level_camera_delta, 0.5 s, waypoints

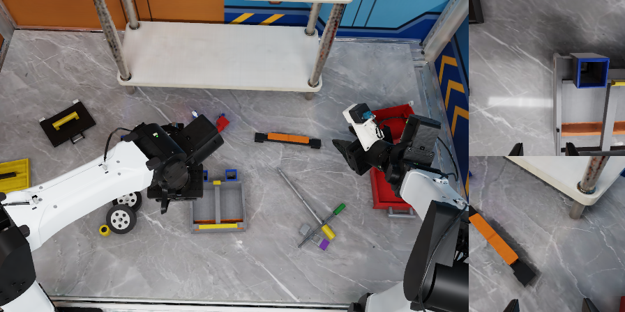R 267 807 439, -47 55 69, 78 -10 62, 48. L -91 790 300, 2 99 15, 100 -3 2, 32. Camera 890, 2 90 43, 100 -2 0

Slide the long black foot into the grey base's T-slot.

R498502500492461499500 L516504474483497502499
